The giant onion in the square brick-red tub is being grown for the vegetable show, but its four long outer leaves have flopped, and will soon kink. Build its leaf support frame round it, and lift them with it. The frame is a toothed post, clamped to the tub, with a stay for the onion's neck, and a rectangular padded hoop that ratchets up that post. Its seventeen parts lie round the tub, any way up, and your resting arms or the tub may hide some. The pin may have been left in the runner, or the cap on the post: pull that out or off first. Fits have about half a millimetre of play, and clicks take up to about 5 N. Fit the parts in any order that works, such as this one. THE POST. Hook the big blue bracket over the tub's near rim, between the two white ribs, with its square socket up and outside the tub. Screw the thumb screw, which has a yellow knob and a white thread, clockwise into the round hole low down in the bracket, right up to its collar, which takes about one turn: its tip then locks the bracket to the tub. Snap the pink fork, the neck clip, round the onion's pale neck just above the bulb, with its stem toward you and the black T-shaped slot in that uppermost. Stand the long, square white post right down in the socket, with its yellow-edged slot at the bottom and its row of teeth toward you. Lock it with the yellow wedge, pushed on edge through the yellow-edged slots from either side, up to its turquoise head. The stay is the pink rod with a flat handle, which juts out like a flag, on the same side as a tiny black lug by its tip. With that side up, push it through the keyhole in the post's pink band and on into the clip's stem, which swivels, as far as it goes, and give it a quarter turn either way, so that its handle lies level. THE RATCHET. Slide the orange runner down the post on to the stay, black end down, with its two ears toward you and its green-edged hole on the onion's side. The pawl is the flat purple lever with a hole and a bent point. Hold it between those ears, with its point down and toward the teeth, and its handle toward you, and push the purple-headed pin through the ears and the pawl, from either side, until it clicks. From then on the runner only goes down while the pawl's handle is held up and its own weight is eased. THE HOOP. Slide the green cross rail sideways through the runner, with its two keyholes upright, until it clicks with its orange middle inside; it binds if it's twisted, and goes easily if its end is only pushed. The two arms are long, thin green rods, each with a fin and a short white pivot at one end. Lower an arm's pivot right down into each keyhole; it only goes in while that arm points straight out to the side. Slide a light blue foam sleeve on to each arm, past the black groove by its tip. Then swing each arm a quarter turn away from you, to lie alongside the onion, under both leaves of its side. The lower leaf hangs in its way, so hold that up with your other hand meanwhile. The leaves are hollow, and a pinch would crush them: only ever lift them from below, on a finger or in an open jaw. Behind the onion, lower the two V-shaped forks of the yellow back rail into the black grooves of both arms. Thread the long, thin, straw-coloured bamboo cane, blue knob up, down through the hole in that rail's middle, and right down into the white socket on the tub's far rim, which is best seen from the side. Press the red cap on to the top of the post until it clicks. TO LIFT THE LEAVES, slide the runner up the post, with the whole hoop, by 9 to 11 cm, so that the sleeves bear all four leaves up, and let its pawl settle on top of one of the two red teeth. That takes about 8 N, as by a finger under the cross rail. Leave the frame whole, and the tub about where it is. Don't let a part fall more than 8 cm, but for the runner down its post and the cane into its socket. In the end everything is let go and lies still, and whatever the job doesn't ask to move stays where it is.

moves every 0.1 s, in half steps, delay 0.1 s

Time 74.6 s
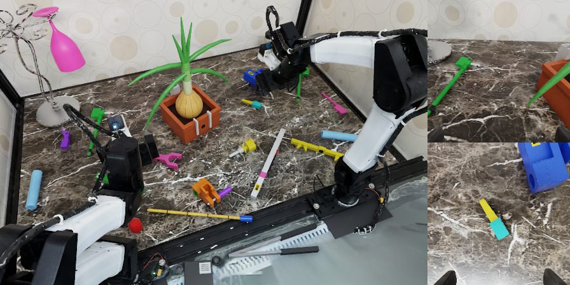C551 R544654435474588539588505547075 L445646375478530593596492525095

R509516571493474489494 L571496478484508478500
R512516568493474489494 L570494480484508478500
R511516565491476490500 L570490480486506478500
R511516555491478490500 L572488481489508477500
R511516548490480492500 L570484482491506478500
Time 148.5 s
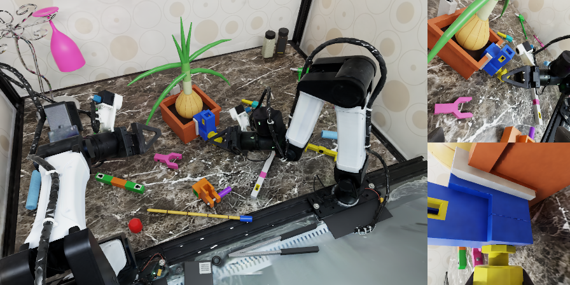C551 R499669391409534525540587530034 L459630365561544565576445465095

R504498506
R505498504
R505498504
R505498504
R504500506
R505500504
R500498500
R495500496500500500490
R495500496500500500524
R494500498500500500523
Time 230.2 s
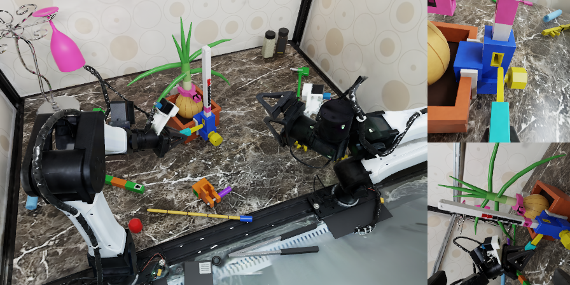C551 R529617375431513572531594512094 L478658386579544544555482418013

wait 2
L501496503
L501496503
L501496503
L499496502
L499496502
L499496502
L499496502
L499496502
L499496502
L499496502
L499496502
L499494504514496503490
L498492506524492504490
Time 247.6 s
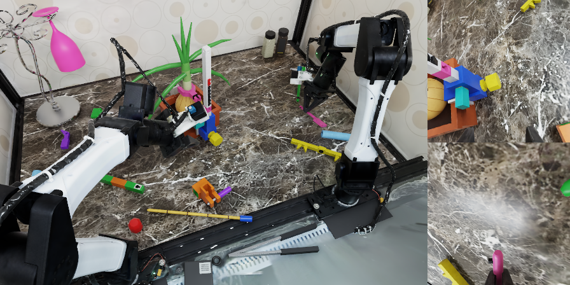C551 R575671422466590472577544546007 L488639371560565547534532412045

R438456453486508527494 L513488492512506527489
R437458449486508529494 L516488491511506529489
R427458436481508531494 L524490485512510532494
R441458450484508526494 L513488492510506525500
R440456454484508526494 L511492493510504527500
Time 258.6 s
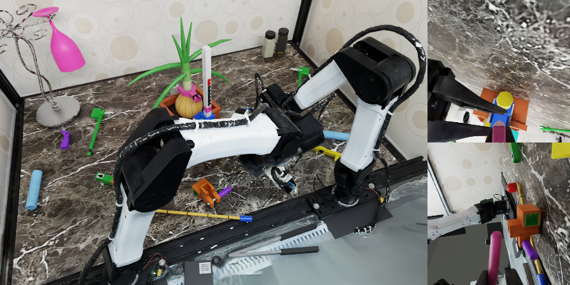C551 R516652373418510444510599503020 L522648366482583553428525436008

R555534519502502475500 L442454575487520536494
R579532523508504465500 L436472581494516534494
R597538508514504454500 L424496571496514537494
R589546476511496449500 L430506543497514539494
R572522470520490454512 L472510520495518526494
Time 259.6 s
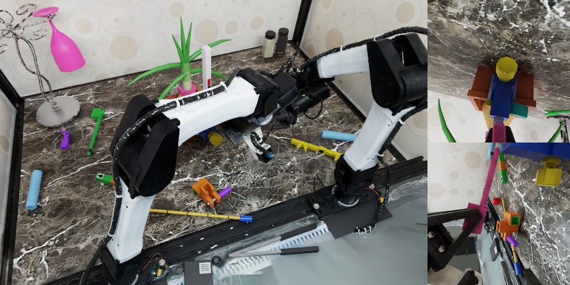C551 R533642385413535464522591535051 L511641380474583550424514437008

R568506511541504451519 L504516499496512511494
R569504515541506451513 L502516501495508507494
R570504518540508452519 L502514501496504505494
R571502521542508453513 L502508501
R572502523542510453520 L502504501
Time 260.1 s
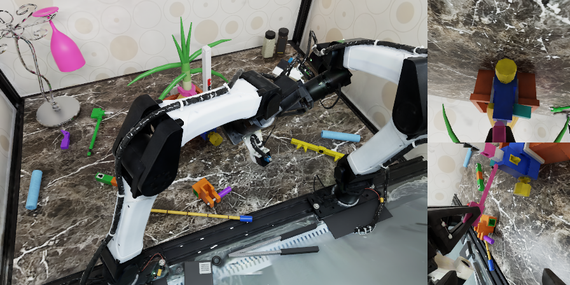C551 R542635390417554484536573558082 L511643380473582550420509441008

R572500525542510453514
R572498525542512453507
R572496529544514454500
R574496530543516456500
R575494535545516456500
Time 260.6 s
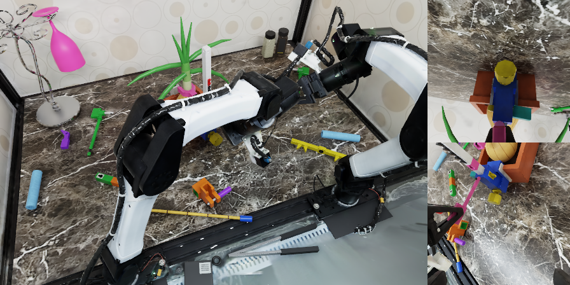C551 R552628395424565508548547574094 L511644380473582549420509441008

R574494536542516458500
R568496534537516460500
R560500534532516462500
R553502531526514467500
R549502530524514468500
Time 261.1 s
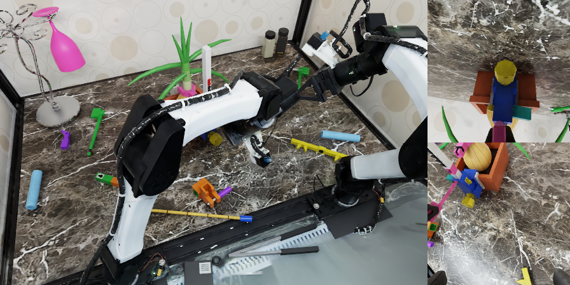C551 R560623399433568529556522580094 L511644380473582549420509441008

R549502530521516471500
R546502527518516472500
R540506525513514475500
R538506524513514475500
R540504525513516475500
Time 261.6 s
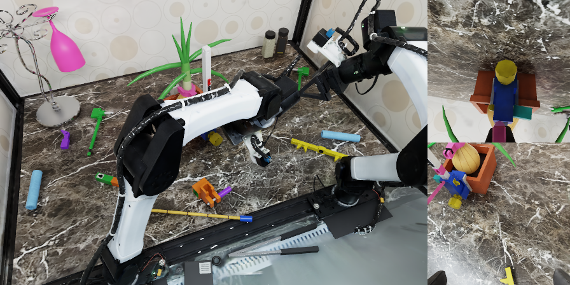C551 R562621400436568536558512581094 L511643380473582550420509441008

R542502525515516476500
R541504523512516477500
R535508521507516479500
R532512518503514480500
R530512517503514480500
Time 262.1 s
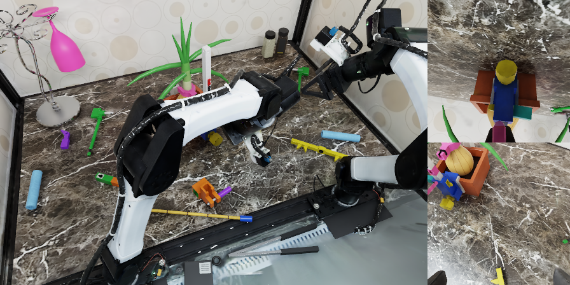C551 R564620402437567541559506581094 L511643380473582550420509441008

R530514517501514479500
R530512517500516481500
R527512514500514483500
R523510512501512485500
R518510508500510489500
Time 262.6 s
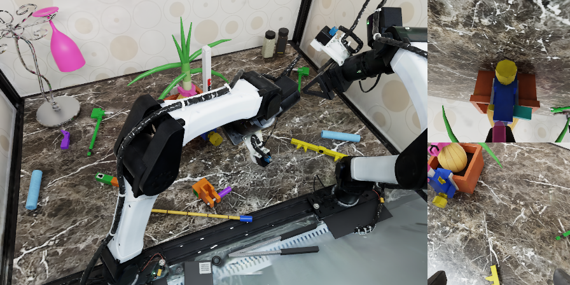C551 R566621403442569543561502579094 L511643380473583549420509441008

R513508506499508491500
R508506503499504496500
R504502501
hold
hold
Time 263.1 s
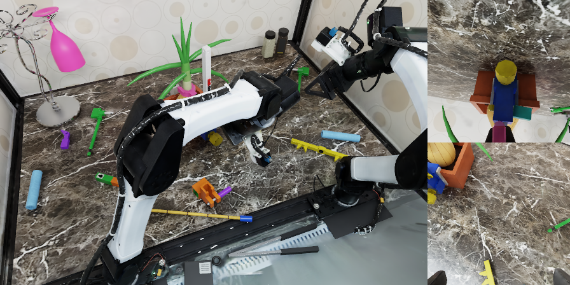C551 R568622404447571545564500577094 L511643380473583549420509441008

hold
R497476497 L501490490504498506494
R497454497 L504482482507498511494
R497448497 L503480480507498515494
R496460492493498502500 L496488488509496518494
R496478488489498502500 L485500499507494522494
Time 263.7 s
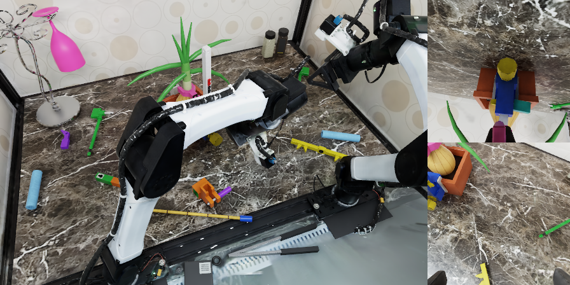C551 R568612405447569549564496576094 L514640377471581552420509441008

R496484488487498502500 L483504505507494522494
R496486488489498500500 L485502505506496519494
R496492488491498501500 L488500504507498515494
R496502488491498501500 L488502509507498515494
R495508490491498501500 L489506513507498515494
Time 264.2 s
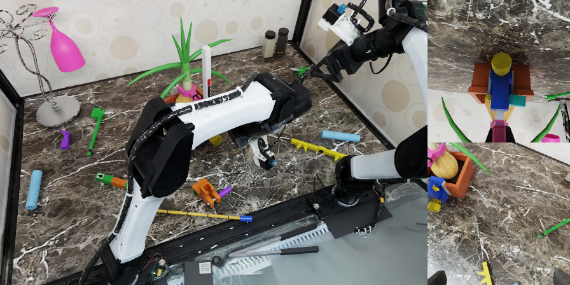C551 R568608405447570548564497576094 L512640377464577552421505439008

R496508492491498501500 L488510517507498517494
R496506494493498502500 L487512519509498518494
R496506494493498502500 L486508516507498515494
R496506494 L487504512507498511494
R497504497 L490500509506500508494
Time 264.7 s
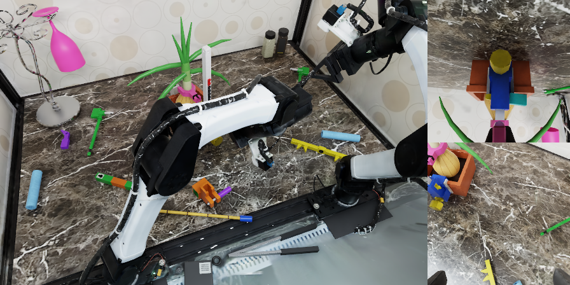C551 R568609404447571545564499577094 L512642379460574554421502439008

R496500499 L491500507504500508494
L491500507504500508494
L491502507504500508494
L494502504502500507494
L495504502
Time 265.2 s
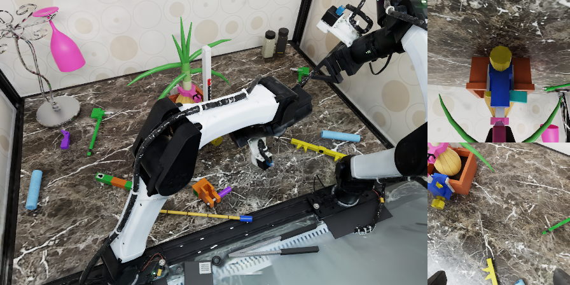C551 R568609404446572544564500577094 L511641379459572555421502439008

L497504501
hold
hold
hold
hold
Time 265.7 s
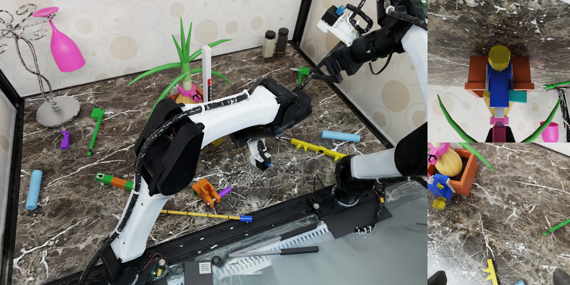C551 R568609404446571544564501577094 L511642380457572555421500439008

hold
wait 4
L497502503
L494502506
L493502508
L493502508
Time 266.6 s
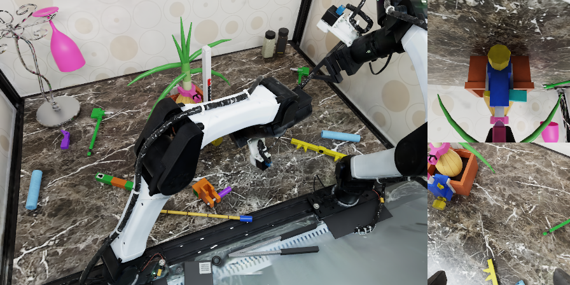C551 R568609404446571544564501577094 L511642380457572555421500439008

L495502507
L497502508
L497502508
L497502508
L497502508
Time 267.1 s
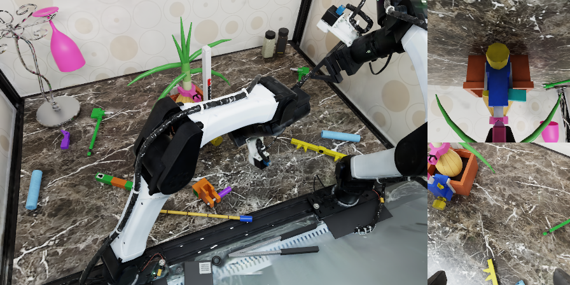C551 R568609404446571544564501577094 L510642381457572555421499439008

L497502508
L497502508
L495502507
L494502506
L493502508
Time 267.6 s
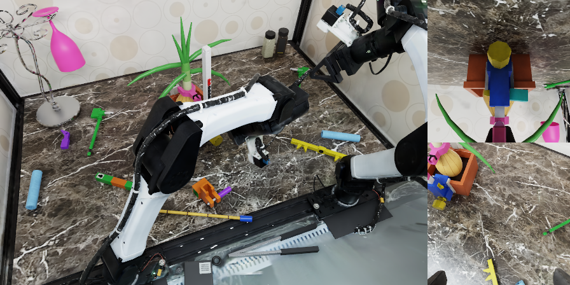C551 R568609404446571544564501577094 L510642382457572555421499439008

L490502511
L487502514
L486502516
L485502518
L489500513
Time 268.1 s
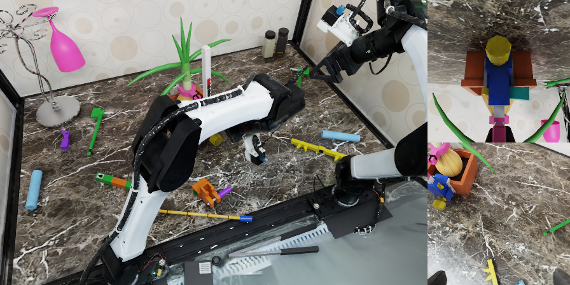C551 R568609404446571544564501577094 L508642384456571555421499438008

L490500509
L490500509
L490500509
L492500510498500493494
L490498509498500493494
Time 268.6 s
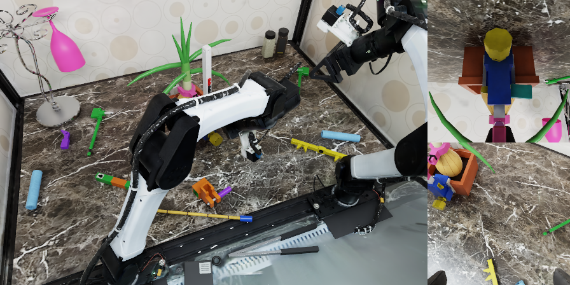C551 R568609404446571544564501577094 L505642387455570556421498438008

L490498509498500493494
L493498508498500493494
L493498508498502493494
L492498510498502493494
L492498510499502491494
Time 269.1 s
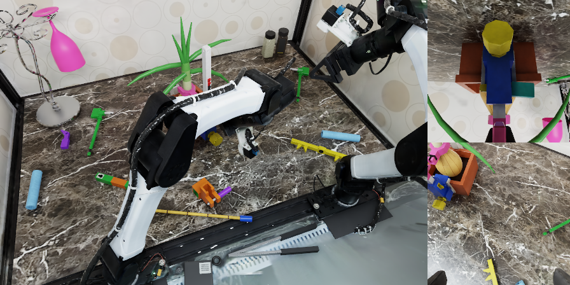C551 R568609404446571544564501577094 L503642390454569556421497438008

L492498510499500491494
L492498510499500491494
L493498508497502490494
L492498510497502490494
L492498510497502490494
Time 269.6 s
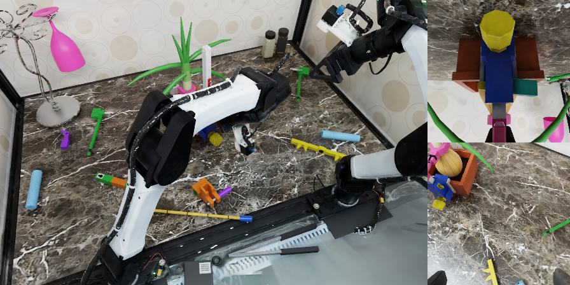C551 R568609404446571544564501577094 L501642393454569556421497438008

L493498508499500491494
L492498510499500491494
L492498510499502491494
L492498510499502491494
L500500500500500500494
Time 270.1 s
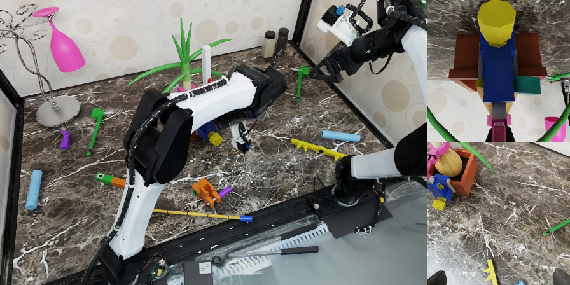C551 R568609404446571544564501577094 L500642394454569556421497439008

L500500500
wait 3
L503498499499500496494
L503498497498502493494
L503498499499500491494
L500498500500500489494
L496498505500500489494
L493498508500500489494
L492498510500500489494
L493498508499500491494
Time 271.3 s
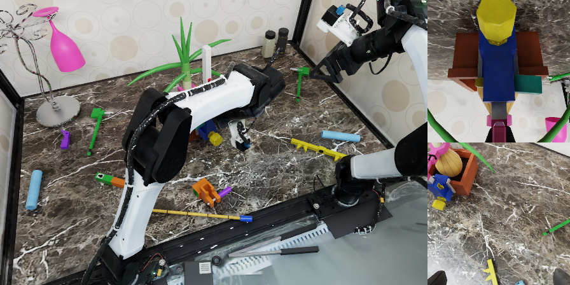C551 R568609404446571544564501577094 L499642395454570555421497438008

L494498506499500491494
L495498507499500491494
L495498507501500492494
L496498505501500492494
L499498502499500491494
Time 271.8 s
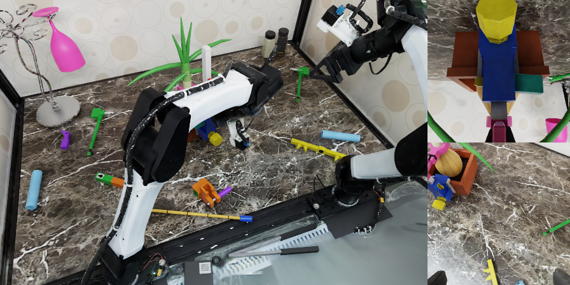C551 R568609404446571544564501577094 L499642396455570555421498439008

L497498501498500493494
hold
hold
hold
hold
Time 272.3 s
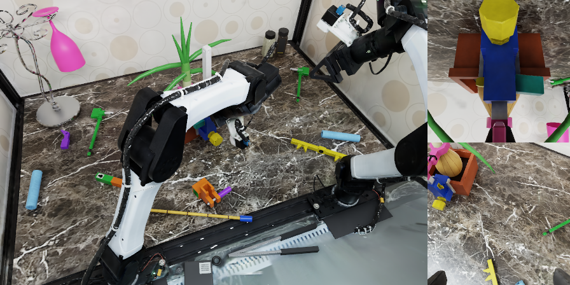C551 R568609404446571544564501577094 L499642396457572555421500439008

hold
L497498503507500498494
L494496504512498496494
L496498505520498484494
L498496506528498476494
L497496508530498470494
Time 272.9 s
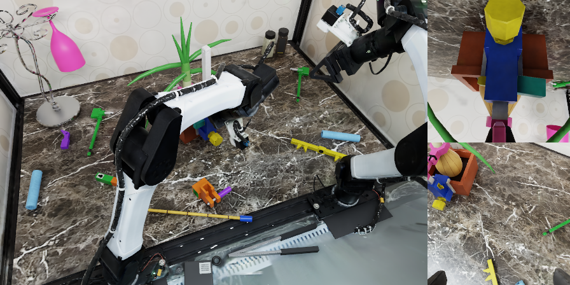C551 R568609404446571544564501577094 L499642395463570561421511439008

L499496508530498468494
L499496508531498466494
L499496508531498466494
L499496508531498466494
L501496509531498466494
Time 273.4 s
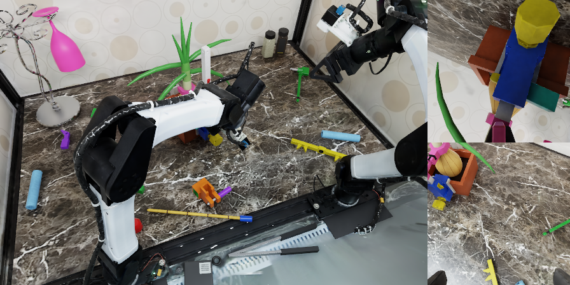C551 R568609404446571544564501577094 L498642395480565574427540445008

L501496509531498464494
L501494509531498464494
L499496508530498464494
L499496508530498464494
L499496508530496462494
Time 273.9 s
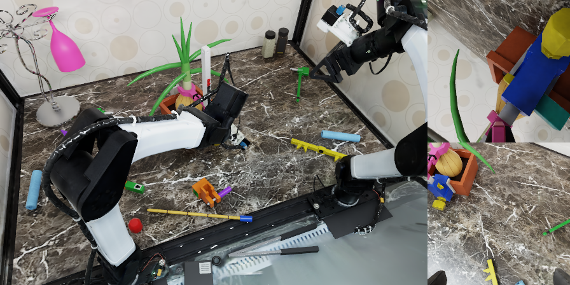C551 R568609404446571544564501577094 L498642395495553585438564456008

L499496508530496462494
L499496508531496460494
L499496508531496460494
L499494508532496458494
L499494508532496458494
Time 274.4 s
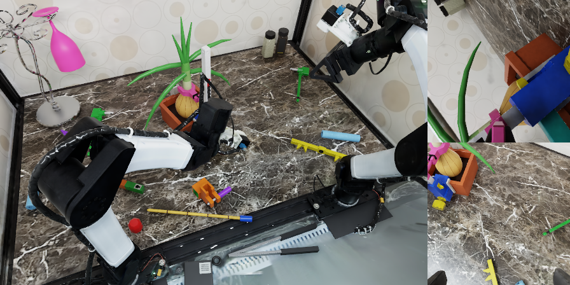C551 R568609404446571544564501577094 L498642395507535593457586472008

L499494508532496458494
L501496509532494456494
L501494509530494456494
L499494508531496454494
L500494506531496454494
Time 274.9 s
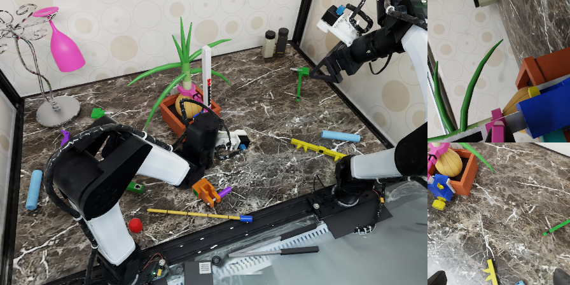C551 R568609404446571544564501577094 L498642395513517598476596487008

L498494506533498454494
L503494503527500459494
L510494501523504466494
L510496501515502476494
L508494501508502482494
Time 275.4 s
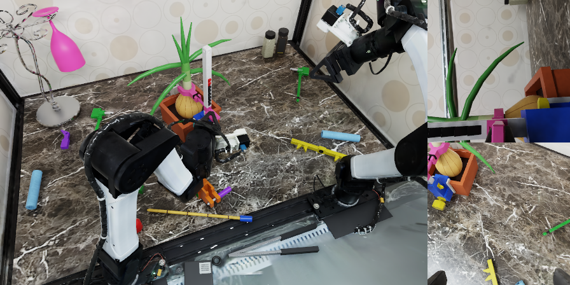C551 R568609404446571544564501577094 L498642395515499599495600502008

L508496503505502487494
L508496503504502489494
L508496503503500491494
L506496502503500491494
L506496502503500491494
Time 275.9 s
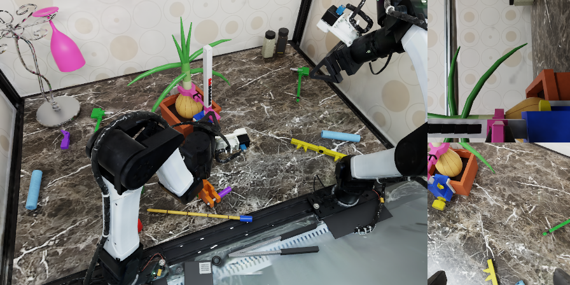C551 R568609404446571544564501577094 L498642395515497599498600503008

L508496501503502492494
L508496501
L506496502
L506496502
L506496502
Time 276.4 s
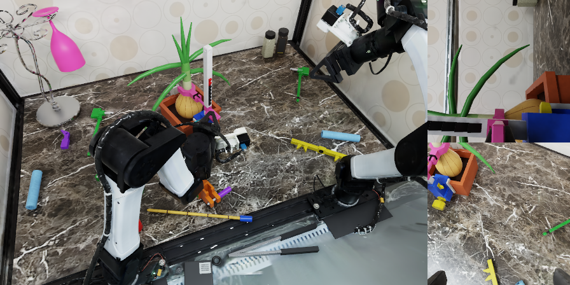C551 R568609404446571544564501577094 L498642395515496599501600504008

L506498502
L504496501
R485514482502502501494 L501496498501498498494
R468526465503504503494 L495494496
R455540448503506503489 L495494496503498497514
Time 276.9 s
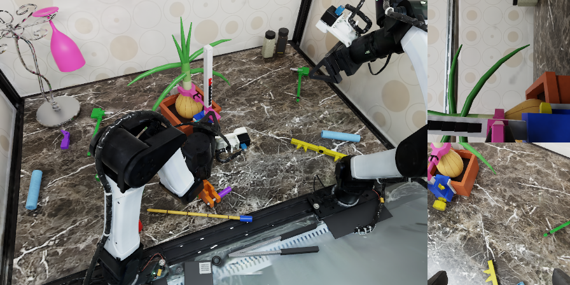C551 R563611399444570544561500579088 L498642395515496599501600504008

R456540451505512504492 L494494498503498499514
R465536467503518503500 L495494496503498499511
R467538474502522505493 L494500481
R466538476504526506493 L491502465
R464542475504526506500 L487506453497498501500
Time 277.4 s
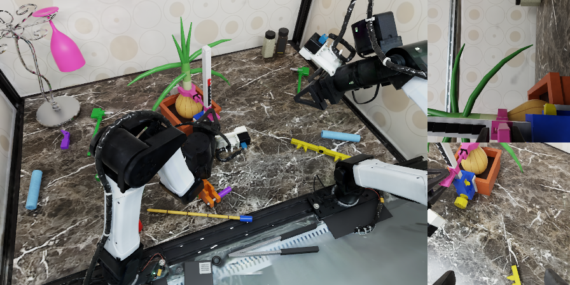C551 R553618386441568544558499581076 L498641395514495599502600505020

R466538477506530508492 L482506447496498499513
R467534484506536508492 L477492450498496495513
R466532488507538509500 L472482452501494492507
R465532490509540512493 L469480462498492487513
R465530490510542514493 L466484469497488484513
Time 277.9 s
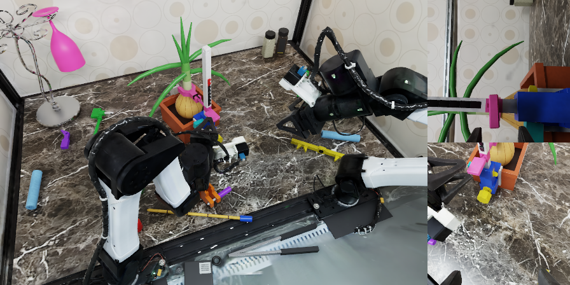C551 R541629372440567543557499582064 L495642386513497599505600502042

R465530492510542514500 L464486477496488482507
R459530490510540514492 L458494475492486480513
R458530487512538515493 L454498473488484479513
R455528482511534517500 L450500472484484478507
R454528480512532519500 L448500473485482476513
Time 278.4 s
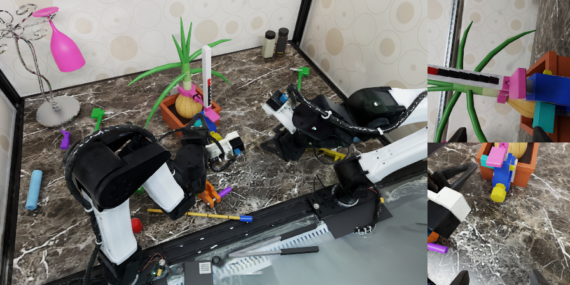C551 R531637363443565550564497577055 L489637383504498600521598501060

R453526477512530521500 L444506472483482475513
R452526475512528521500 L444514472481480476507
R450526472510526520500 L442518471480480478513
R449526470510524520500 L442518471480480478513
R448518467509522522500 L443522469479480480507
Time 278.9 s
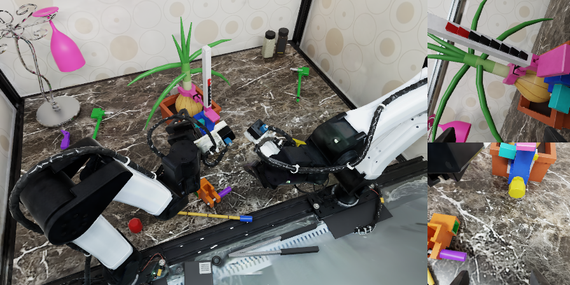C551 R522647354446563557569493572055 L482633380495502600539592500082

R443512463509520524500 L441524469478480479513
R439510462509520524500 L439524468478480478512
R444510466509518522500 L440526471478480479507
R445512464512516521500 L435524469476478477500
R447514463512516521500 L431520467476476472500
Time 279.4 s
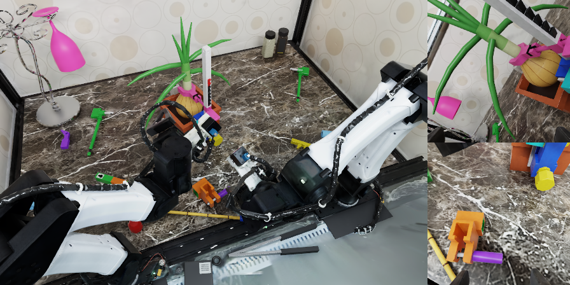C551 R511655343447559561573496568055 L473631376487512598556583498094

R461506478511514518500 L445516475479480480500
R469502485511512517500 L444514472481478476500
R472500490512512515500 L439520468477478475500
R479496495513510511500 L428512462477474469500
R490496503512508508500 L425504459476472464500
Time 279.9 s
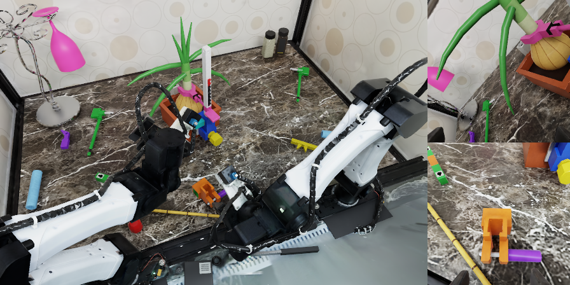C551 R503659335446555563576500565055 L463628372477522595573569501094

R502488513513506506500 L430510459475474462500
R503486516513506506500 L430520457473476463500
R503486516513504505500 L432524453471478462500
R503486516513504505500 L434520452471480462500
R502490513511504504500 L439514451473482461500
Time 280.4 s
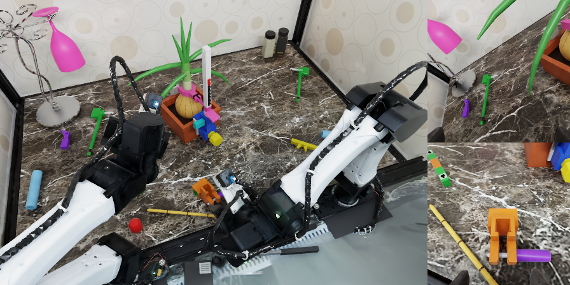C551 R503658336445553565577501564055 L449624367468538587588546512094

R503494510510502501500 L442514452474482459500
R504498508506502500500 L447516452475484457500
R503502503 L451516451473484457500
R504504501 L459514454475488457500
R502504501 L469514455478492460500
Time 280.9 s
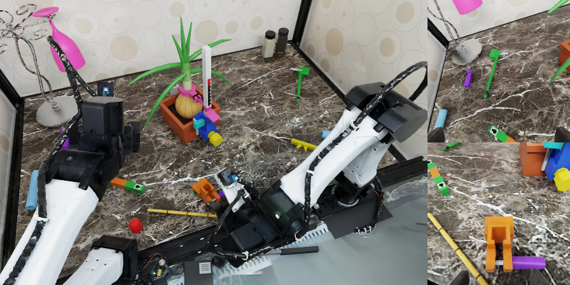C551 R503657337445549568578500563055 L434620360465554577594522527094

L483516462481498468500
L494520468482500473500
L498520474483502475500
L496516475484502480500
L495512477487502483500
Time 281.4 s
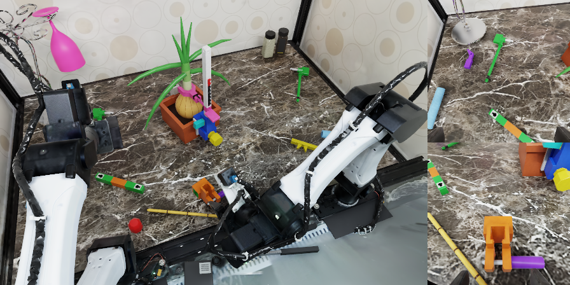C551 R503657337446549568578500563055 L428619356470564571594507533094

L503512480489504488500
L505510480491504490500
L502510482491504490500
L496506480491500488500
L496506482493502491500
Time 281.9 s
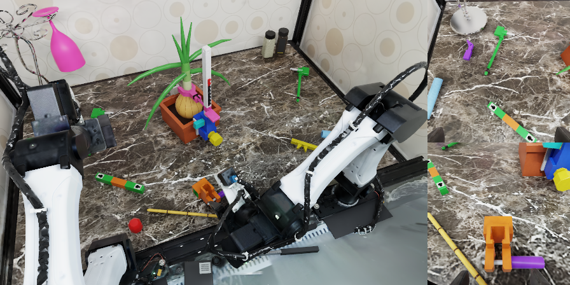C551 R503657337446549568578500563055 L425619355473568569593501536094

L503508484493504495500
L509510486492506497500
L511510487494508500500
L508508488494508500500
L508508488495506502500
